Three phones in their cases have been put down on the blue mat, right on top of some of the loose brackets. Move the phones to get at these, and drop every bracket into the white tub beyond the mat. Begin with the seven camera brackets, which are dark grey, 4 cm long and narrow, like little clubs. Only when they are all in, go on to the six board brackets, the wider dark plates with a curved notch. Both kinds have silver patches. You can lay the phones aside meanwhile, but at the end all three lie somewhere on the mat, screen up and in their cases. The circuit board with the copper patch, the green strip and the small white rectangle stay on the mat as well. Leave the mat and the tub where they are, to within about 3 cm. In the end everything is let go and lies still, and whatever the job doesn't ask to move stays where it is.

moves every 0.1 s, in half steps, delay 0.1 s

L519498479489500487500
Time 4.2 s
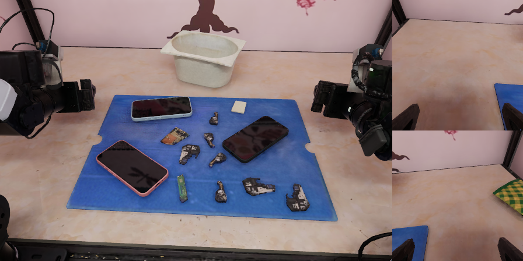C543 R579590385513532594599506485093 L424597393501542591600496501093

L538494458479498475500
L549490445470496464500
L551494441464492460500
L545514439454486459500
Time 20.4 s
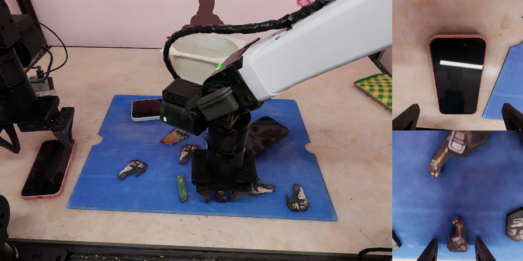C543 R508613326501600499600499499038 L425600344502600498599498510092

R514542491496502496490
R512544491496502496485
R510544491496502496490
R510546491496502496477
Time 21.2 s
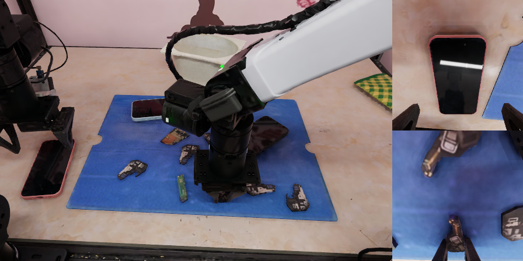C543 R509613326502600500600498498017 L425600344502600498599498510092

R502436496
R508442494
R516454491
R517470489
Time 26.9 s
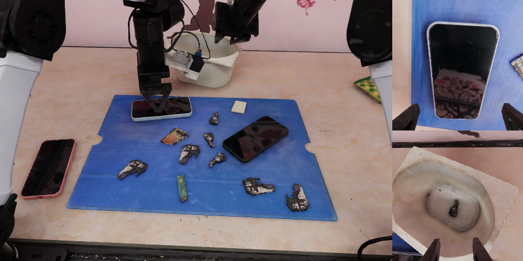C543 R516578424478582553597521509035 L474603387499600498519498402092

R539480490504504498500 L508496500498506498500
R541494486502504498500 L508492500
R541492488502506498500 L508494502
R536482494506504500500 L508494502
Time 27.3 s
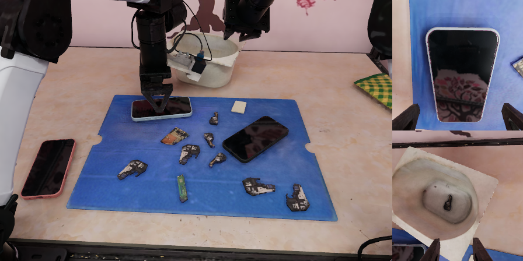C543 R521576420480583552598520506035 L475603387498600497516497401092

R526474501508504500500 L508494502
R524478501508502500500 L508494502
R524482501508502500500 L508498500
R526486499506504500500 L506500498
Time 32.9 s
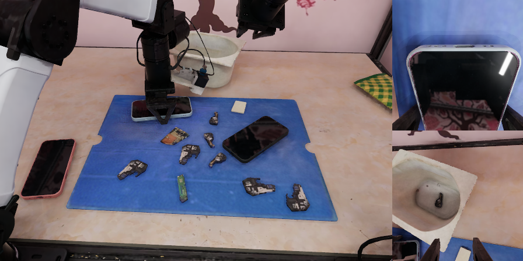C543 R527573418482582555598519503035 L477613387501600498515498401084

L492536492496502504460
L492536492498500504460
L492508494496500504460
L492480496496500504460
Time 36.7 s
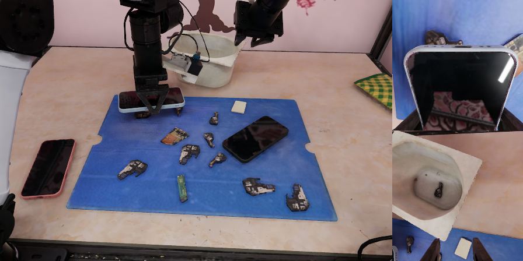C543 R525577411482586549598517506035 L472600378498600494525495403074

R467538414471490490507 L469516452506436498490
R471544416467492488500 L469524452504434498490
R473550413465492486500 L467528450504434498490
R475556413463492484500 L465532446504434498490
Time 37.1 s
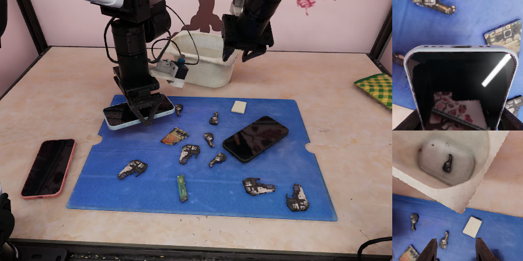C543 R518581400483592537598514511042 L467601369499600496550497414074

R475562413463492482500 L463538442504434498490
R475570413461492480500 L469542454504448498490
R475580415461490476500 L476542467504460498490
R477584415461490476500 L489544491504474498490
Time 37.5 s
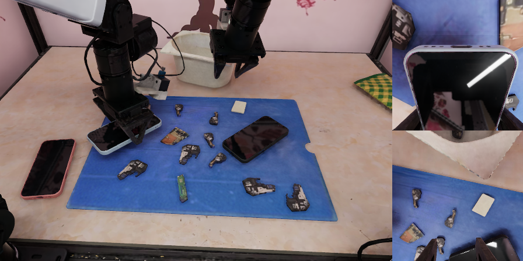C543 R513586388488597523598509516042 L461606359499600496570498429074

R477580417463490476500 L496548500504482498490
R477574421467490478500 L498544504502488498490
R477574421469490478500 L496542502500492500490
R482576427475490479500 L494542496498492500490
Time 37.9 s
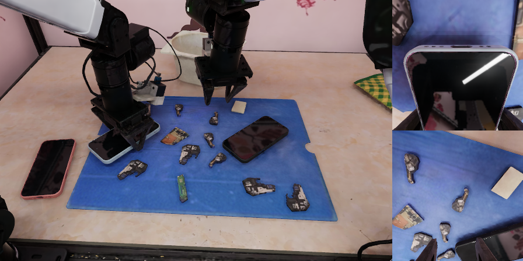C543 R507596376495600508597503522042 L461610359501600499575499433075

R486578431477490483500 L492546492496492502490
R499564448481496485500 L487548487494494502490
R504550470485500489500 L487548487494494504490
R507538486489502491500 L489542487492494504514
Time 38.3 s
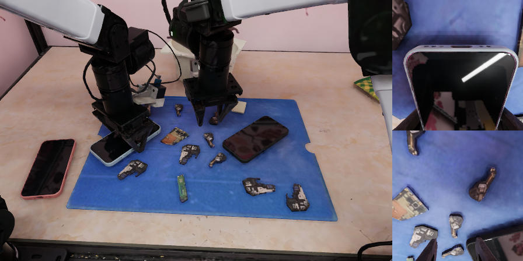C543 R504602368500600502596500528042 L461612359502600501575499434075

R509534487491502490500 L489534491492494504505
R511534487489502491500 L494522494492494502512
R511534485489502491500 L494516496492494504500
R511530485491502490500 L496486496492494504510
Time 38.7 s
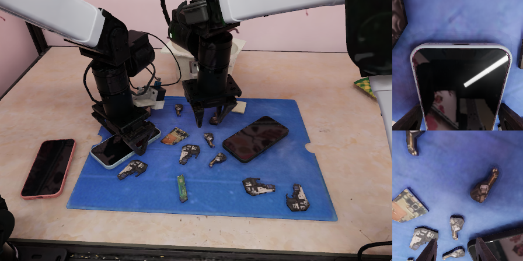C543 R504603368500600501596500528042 L461613359502600501575499434084

R509518489494502494500 L494460496492494504506
R506506494 L491442490492494504500
R502500496 L489430485492494504500
R502500496 L461436490498484500500
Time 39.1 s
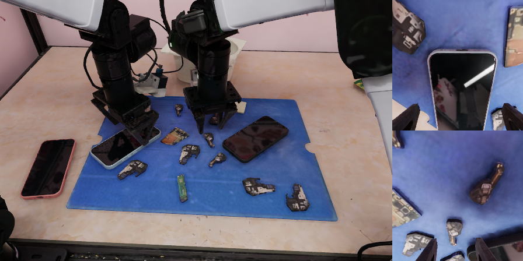C543 R505607367502600498596498527042 L462605362502600502575499434092

L438450500504476498500
L422466504506470498500
L422472508510468495500
L428476506514470495500
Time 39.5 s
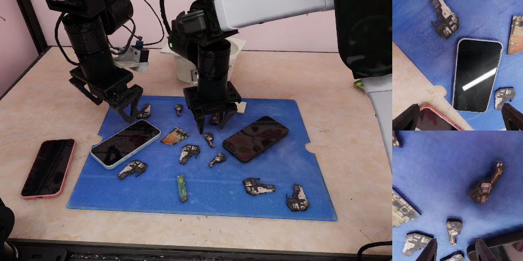C543 R505607366503600498596498526042 L455592364505599509581501442092

L450492501508478496500
L456494506510480495500
L463498512510482497500
L459500514510480495500
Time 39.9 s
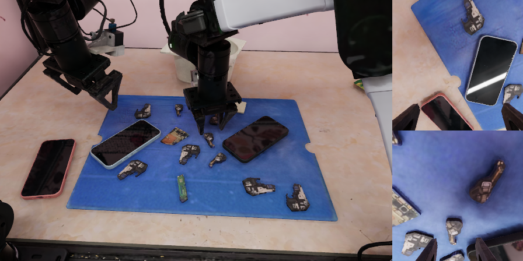C543 R505607366503600498596498527042 L446586366507598517587503451092

L469502512508484498500
L471508512506486498500
L477514511504486498500
L475518511504486498500
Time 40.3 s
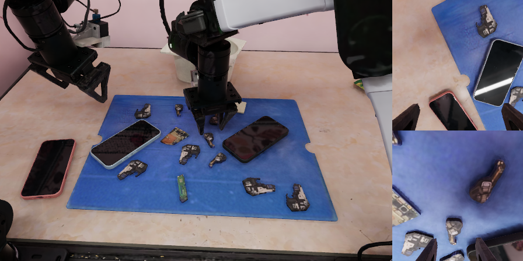C543 R505607366503600498596498527042 L441583368507597523590504457092

L477516511504488498500
L479516511504488498500
L481514511504488498500
L481516511504490498500
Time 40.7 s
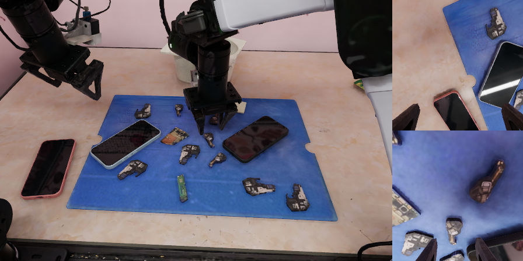C543 R505607366503600498596498527042 L438583369506597525592505461092

L484518509504490498500
L488518509502492498500
L494518506500494498500
L496518506
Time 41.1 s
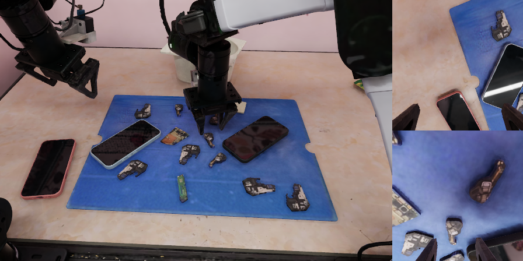C543 R505607366503600498596498527042 L436583369506596527593505464092

L496518506
L496518506
L498518504
L500516504
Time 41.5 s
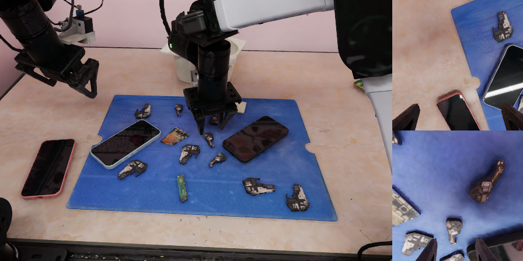C543 R505607366503600498596498527042 L436583370505596528593505465092

L500510502
L500508502
L500508500
L502506498
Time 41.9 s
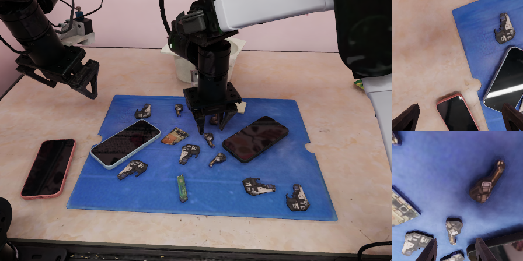C543 R505607366503600498596498527042 L435584371506596528594505466092

L502504498
hold
hold
R498514498
R498528496500502500500
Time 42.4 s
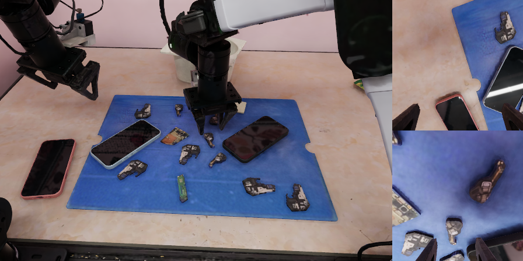C543 R505607366503600498596498527042 L436585370506596527594504466092

R498538498
R494542504
R490536509
R491534511
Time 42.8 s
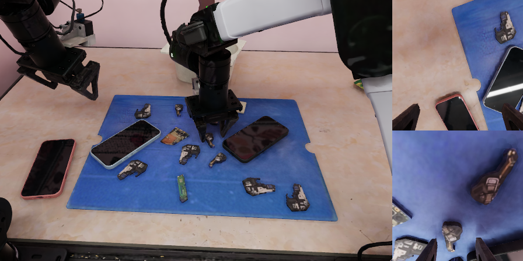C543 R506611364504600497596497527042 L436585370506596527594504466092

R492532508
R494532506
R496530502
R500536500
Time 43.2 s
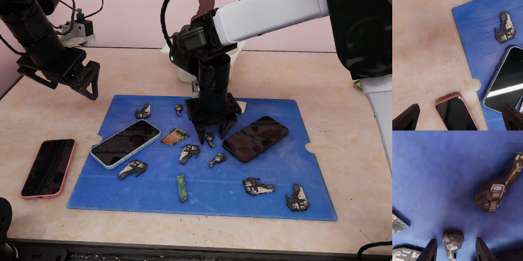C543 R505613365503600498596498527042 L436585370506596527594504466092

R500540498500502500494
R502544498500502498494
R504546498498502498486
R504546498498502498490
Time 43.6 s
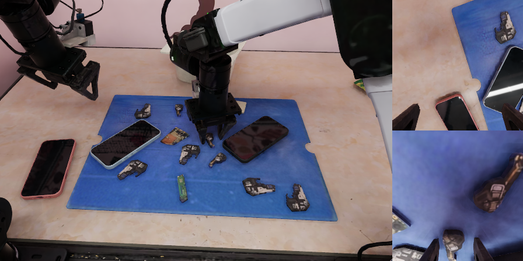C543 R505613365502600499596498526035 L436585370506596527594504466092

R504546496496502498485
R502548496496502496490
R502548496496502496477
R502548494496502496482
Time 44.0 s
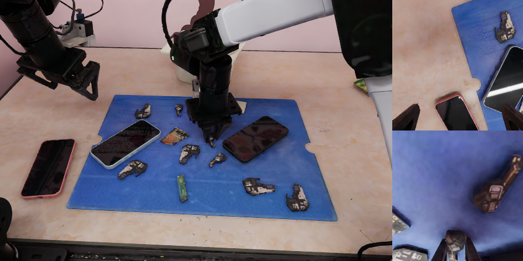C543 R505613365502600500596498526017 L436585370506596527594504466092

R500518498494502496484
R498490500494502496484
R496462502496502496484
R496434502
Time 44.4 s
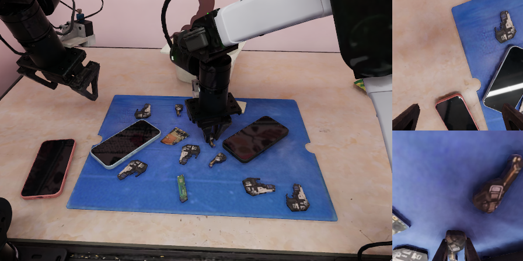C543 R505612365503600499596498526017 L436585370506596527594504466092

R496436502
R498450500
R502468498
R498474500
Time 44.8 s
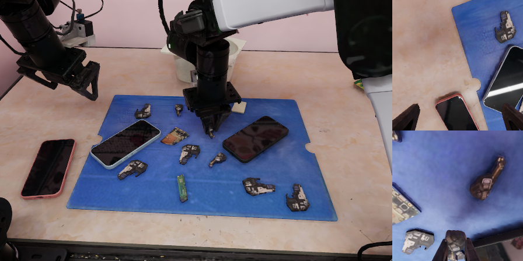C543 R505606365504600497596497526017 L436585370506596527594504466092

R494476504
R492476508504502504490
R491476511504502506490
R491478511504502506490
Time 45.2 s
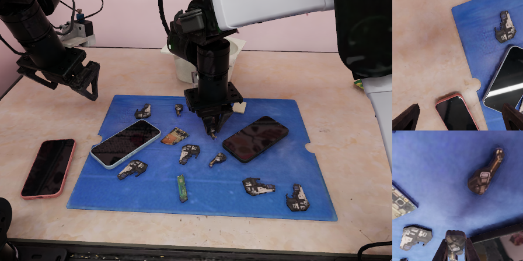C543 R506606364505600496596496526017 L436585370506596527594504466092

R492482508504502506490
R496486504
R498488504
R498490502
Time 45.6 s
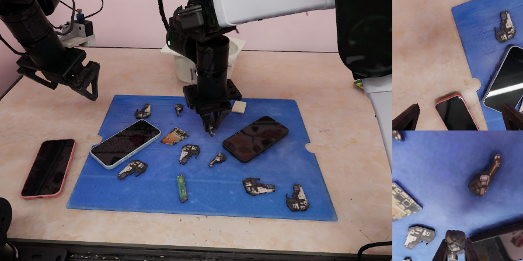C543 R505605365504600497597497526017 L436585370506596527594504466092

R498490502
R498494502
hold
hold
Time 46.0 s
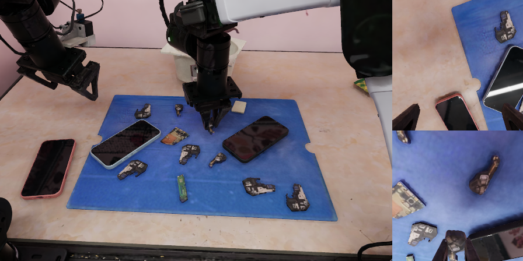C543 R504603365503600498597498525017 L436585370506596527594504466092

hold
R501480522504502504490
R500458542510504507490
R499440558515504511490
R506440566517504511490
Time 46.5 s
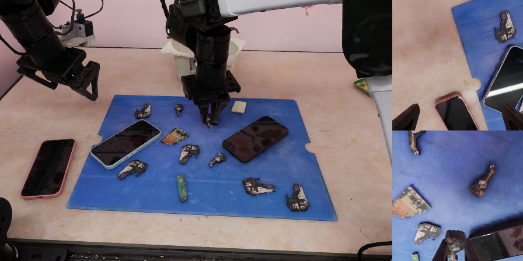C543 R503599369500600501597500524017 L436585370506596527594504466092

R510444568517502511490
R510446568519500511490
R508450572521498513490 L518500505
R504454576525498513490 L537500510500498500500
